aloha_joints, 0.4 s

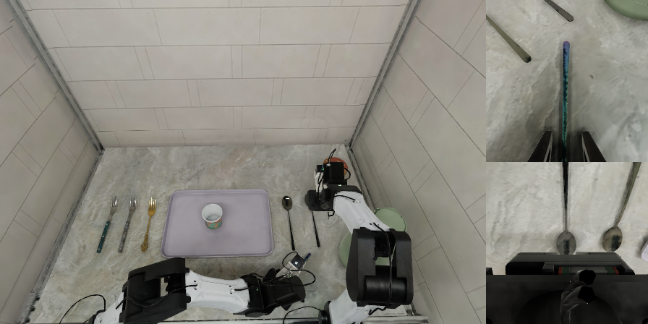R joints -6 91 60 -29 -3 -3, 383 -330 91, 48 0 -88, 1 100 1, 24. L joints -81 127 80 -4 -25 -27, 149 -211 13, 49 -50 -71, -71 -70 -1, 29. Camera -110 -64 889, 65 -1 -76, -2 -100 0
[-1.406, 2.224, 1.397, -0.065, -0.440, -0.465, 0.31, -0.099, 1.593, 1.041, -0.512, -0.057, -0.059, 0.26]

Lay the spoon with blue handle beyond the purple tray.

[-1.400, 2.256, 1.383, -0.027, -0.437, -0.457, 0.00, -0.099, 1.593, 1.041, -0.512, -0.057, -0.059, 0.27]
